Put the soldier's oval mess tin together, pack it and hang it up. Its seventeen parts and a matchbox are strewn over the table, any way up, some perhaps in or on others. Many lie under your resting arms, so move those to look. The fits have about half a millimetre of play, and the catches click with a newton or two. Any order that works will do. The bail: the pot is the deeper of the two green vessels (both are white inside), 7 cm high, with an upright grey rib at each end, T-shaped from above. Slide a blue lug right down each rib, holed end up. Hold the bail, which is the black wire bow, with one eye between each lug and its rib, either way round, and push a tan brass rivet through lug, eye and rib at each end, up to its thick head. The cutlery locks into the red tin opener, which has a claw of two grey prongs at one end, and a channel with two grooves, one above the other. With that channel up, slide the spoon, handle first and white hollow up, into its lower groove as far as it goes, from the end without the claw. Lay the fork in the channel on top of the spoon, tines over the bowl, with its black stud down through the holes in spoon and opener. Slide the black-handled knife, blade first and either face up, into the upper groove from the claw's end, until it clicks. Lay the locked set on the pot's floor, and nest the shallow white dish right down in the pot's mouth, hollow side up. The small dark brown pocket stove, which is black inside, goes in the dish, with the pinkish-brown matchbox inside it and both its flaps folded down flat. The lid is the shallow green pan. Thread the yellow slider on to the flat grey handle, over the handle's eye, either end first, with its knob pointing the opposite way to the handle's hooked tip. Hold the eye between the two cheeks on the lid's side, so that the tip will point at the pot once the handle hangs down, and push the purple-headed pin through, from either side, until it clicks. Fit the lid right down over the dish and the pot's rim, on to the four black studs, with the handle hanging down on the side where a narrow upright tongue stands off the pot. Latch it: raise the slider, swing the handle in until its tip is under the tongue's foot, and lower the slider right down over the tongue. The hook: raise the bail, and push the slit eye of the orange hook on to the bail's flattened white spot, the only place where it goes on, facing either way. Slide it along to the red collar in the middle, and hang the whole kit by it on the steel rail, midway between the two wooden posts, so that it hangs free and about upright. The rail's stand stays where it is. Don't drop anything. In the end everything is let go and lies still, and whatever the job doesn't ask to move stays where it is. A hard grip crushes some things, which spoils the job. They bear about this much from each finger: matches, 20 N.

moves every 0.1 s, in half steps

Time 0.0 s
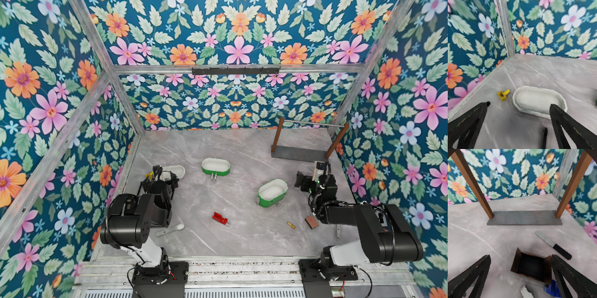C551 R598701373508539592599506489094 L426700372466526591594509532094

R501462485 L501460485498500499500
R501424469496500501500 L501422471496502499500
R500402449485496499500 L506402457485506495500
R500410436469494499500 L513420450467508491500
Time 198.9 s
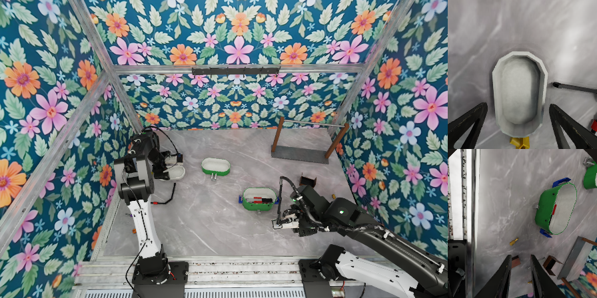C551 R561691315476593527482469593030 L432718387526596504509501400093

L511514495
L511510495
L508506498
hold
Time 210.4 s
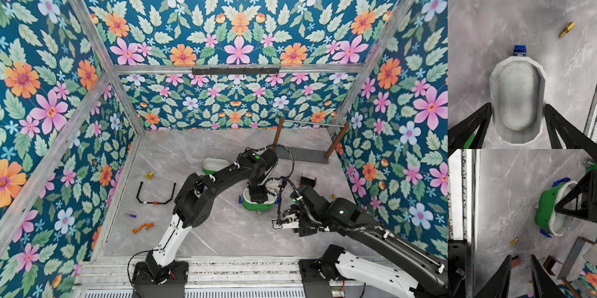C551 R561691315476593527482469593030 L540704348525597496497497400078

L500494502
L500494502
hold
hold
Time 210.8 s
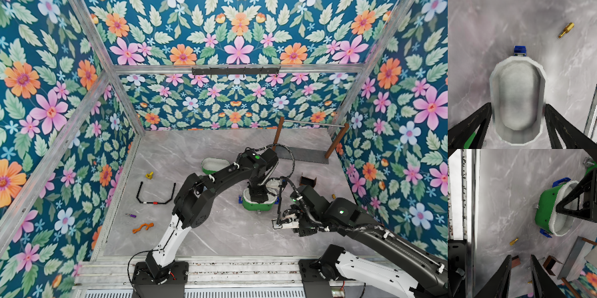C551 R561691315476593527482469593030 L540703348526597497497498400078

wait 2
L500504502
L500506502502500500490
L500508500
L500510500503500497490
L500508500
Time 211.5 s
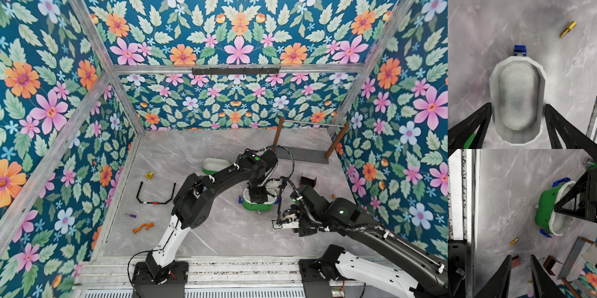C551 R561691315476593527482469593030 L540704348526596498497499400078

L500510500
L500508500
L500506500
hold
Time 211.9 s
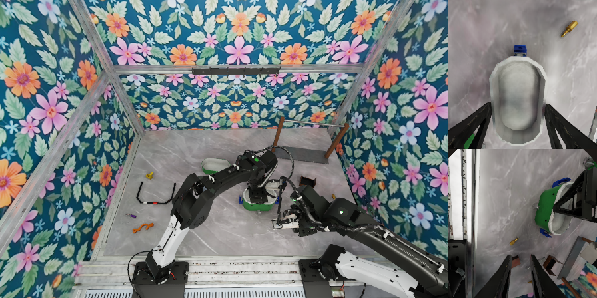C551 R561691315476593527482469593030 L540705348527596499497500400078

hold
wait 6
L500502500500500500514
L500504500500500500511
L500504500500500500510
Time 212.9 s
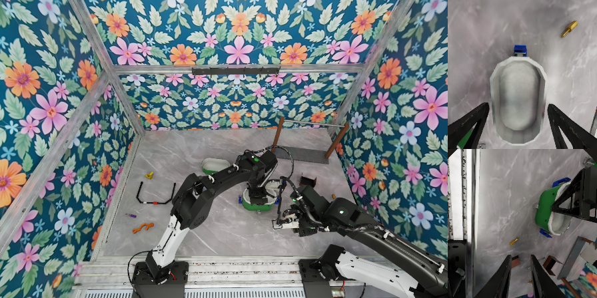C551 R561691315476593527482469593030 L540705348527596499497500400088

hold
hold
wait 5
R516508523496508499500 L492482502
R533518546491514498500 L486464503500498500500
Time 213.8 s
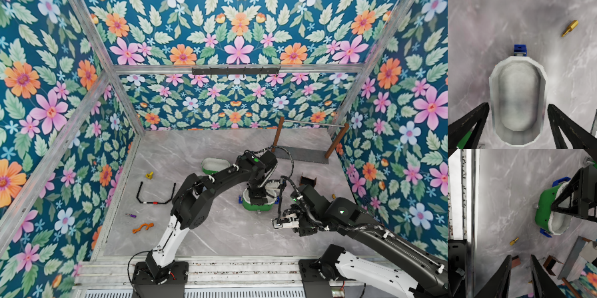C551 R563692317477594527485469594030 L540705348527596499497500400088

R543524562489518496500 L482448502
R540524567489512496508 L463440500501488498500
R534522568491508496508 L445434501503478497500
R531514571493508497500 L429442502501472498500
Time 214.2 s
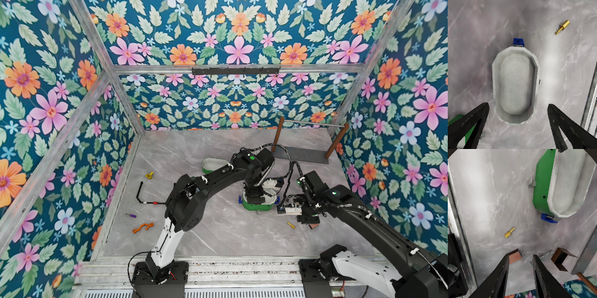C551 R572698326485597519497480598037 L534698346527596500501500400088

R530506577498508499500 L421458504500464500500
R535508580496510499500 L418476503499462502500
R536512576496512499500 L422486502499460502500
R541514577495512497507 L423482504500460500500
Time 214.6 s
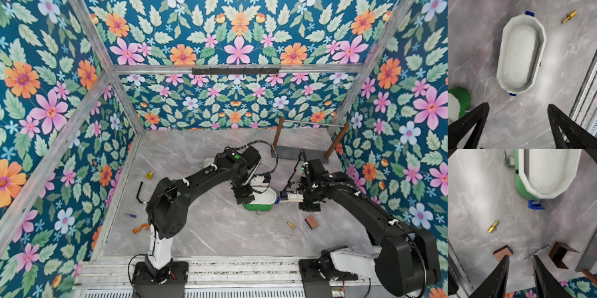C551 R579701337489598515506485599039 L521694345525597504519499402088

R541516577493512497507 L425476505501458498500
R540514575493514497500 L426476507501458498500
R542516574493514496505 L426476507502458500500
R546518573493516496500 L423480506502458500500
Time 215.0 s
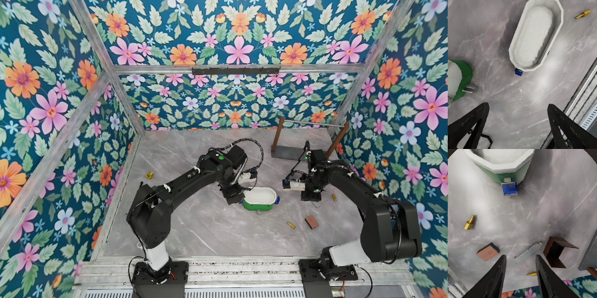C551 R585704348492599511515490598047 L509690344525596509538499407088

R547518571492516494500 L425482505500460500500
R551520570490518492500 L421482504500460500500
R553522570488518491500 L420480502500458500500
R552522566488518491500 L419484498499460502500
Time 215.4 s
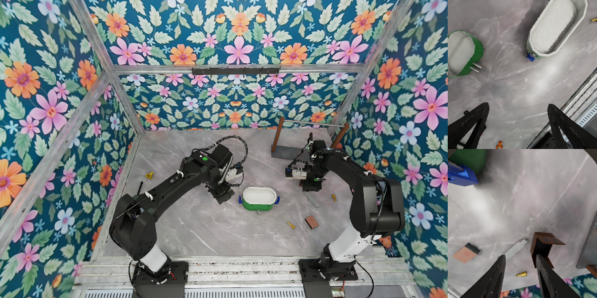C551 R592707361495599509524493597048 L497687344523596515555500416088

R555524561486520491507 L417484497499460502500
R558526554483522490507 L415486495497460503500
R557524550481522490500 L416488493497460503500
R541520525484516491500 L414486491495458505500
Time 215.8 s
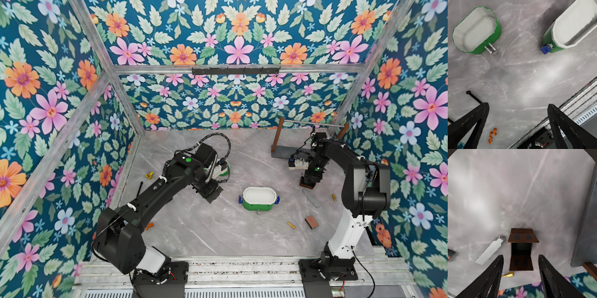C551 R599710372498600506532495595055 L486684344521596519569500427088

R523512501486510495500 L411486490495458503500
R510506483489506496500 L418488490495462503500
R509504486491504496500 L413490489495460503500
R510504489493504496500 L413488487495460503500
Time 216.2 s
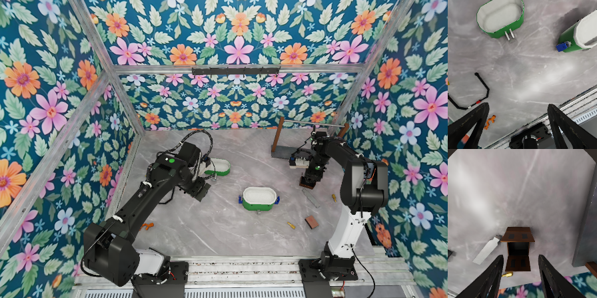C551 R601712373499600503534498594055 L473681343517596523582500442088

R508504490493504497500 L419490488495462503500
R506504492493504497500 L417488487495462503500
R505504495 L421490486493464504500
R505504497 L423490485493466504500
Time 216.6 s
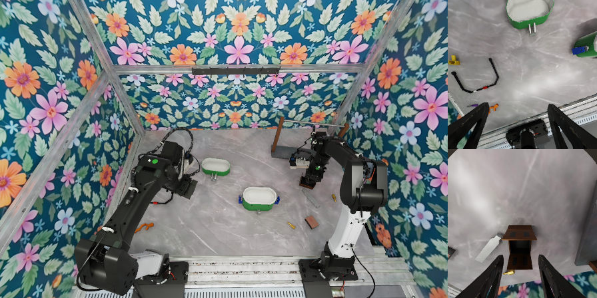C551 R602712372500600500536500593055 L459678343511596526593500462088

R503504497 L448494488493476504500
L457494490494480501500
L461492493496482501500
L460490495498482500500
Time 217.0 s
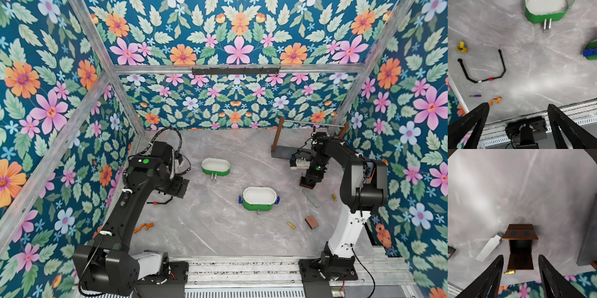C551 R603712372501600499536500593055 L452677341507597525596500473088

L466488496498484500500
L472488496500486500500
L477488497500488500500
L477486499500488500500
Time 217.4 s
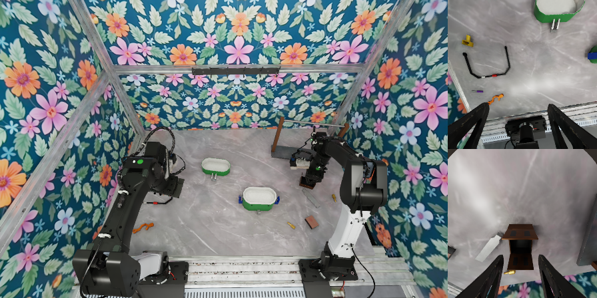C551 R603712372501600499536500593055 L448677340506597525598500479088

L477486499500490500500
L478486501500488500500
L484486502500492500500
L490486502
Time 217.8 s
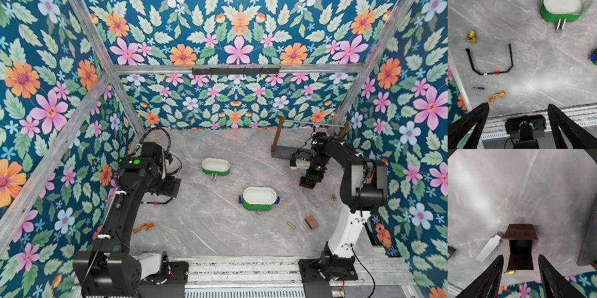C551 R603712372501600499536500593055 L445677340505597524598500482088

L493486504
L495486503
L495486505
L495488505
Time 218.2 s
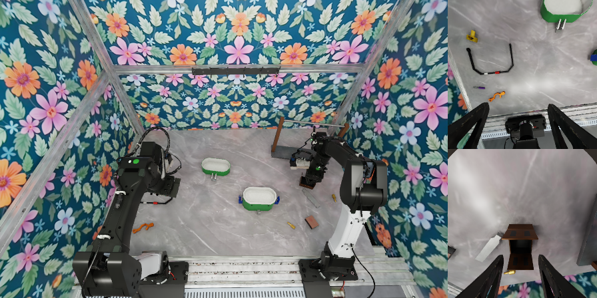C551 R603712372501600499536500593055 L445676340505597525599500483088

L497490505
L499498502
L498500500
hold
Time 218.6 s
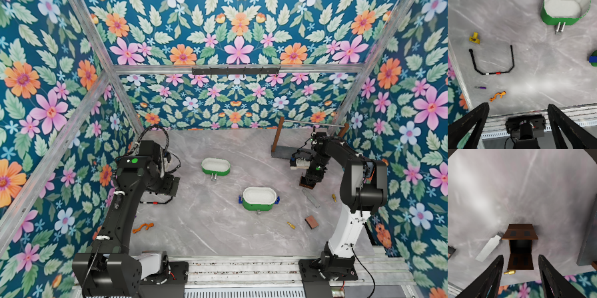C551 R603712372501600499536500593055 L444675340504597525599500484088

hold
hold
hold
hold
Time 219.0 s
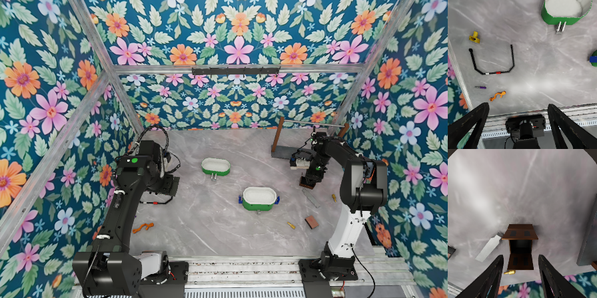C551 R603712372501600499536500593055 L444675340504597525599500484088

R498516500
R498528500
R500532498
R498536492
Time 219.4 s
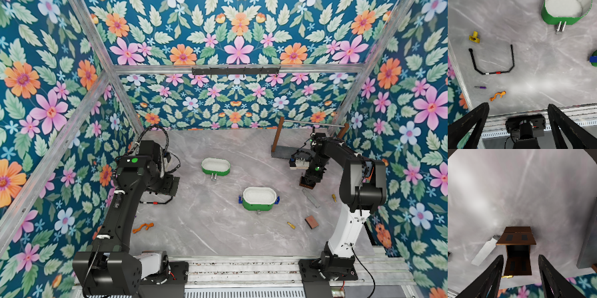C551 R603714373501600500536499593055 L444675340504597525599500484088

R498534490
R498532492
R498528492
R496526493
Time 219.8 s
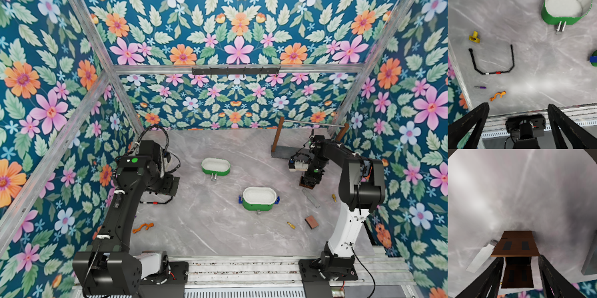C551 R603718373501600501536499593055 L444675340504597525599500484088

R496526491499500502500
R493528489
R493522489
R494522485
R494522485
R494522485
R494522485
R494522485
R494522485
R494522485
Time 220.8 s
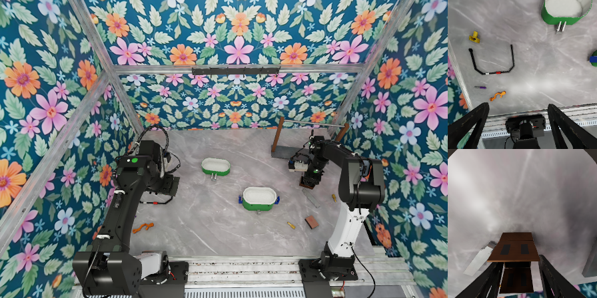C551 R603719373501600501536499593055 L444675340504597525599500484088

R494522485497498503460
R494522485497498503460
R496522491498498500463
R494520481492500502485
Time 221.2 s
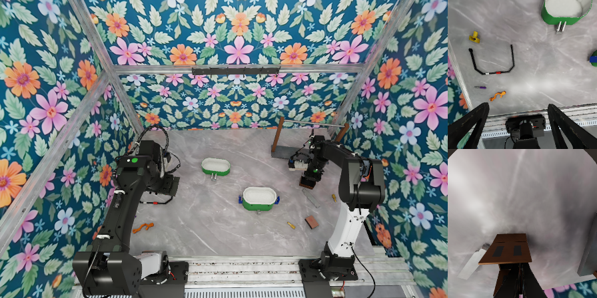C551 R603720375501600504536496593002 L444675340504597525599500484088

R492522473488500503500
R494512481492500502500
R496500493
R498496499
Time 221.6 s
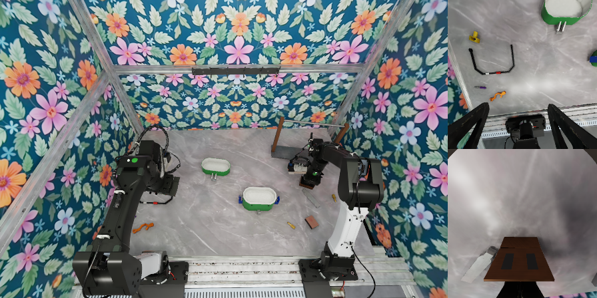C551 R603722372500600499537501593000 L444675340504597525599500484088

R498494500
R500494502
R500494502
R500494502
R500494502
